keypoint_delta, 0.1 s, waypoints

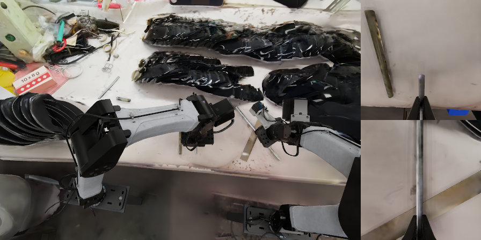R 287 716 267, -22 91 35, 85 0 53, 9. L 47 683 216, 2 100 0, 100 -2 -2, 6. Camera 733, -1 91 41, 100 1 0

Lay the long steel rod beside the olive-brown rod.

R500484499514503502500503492 L503526502493500499504500499
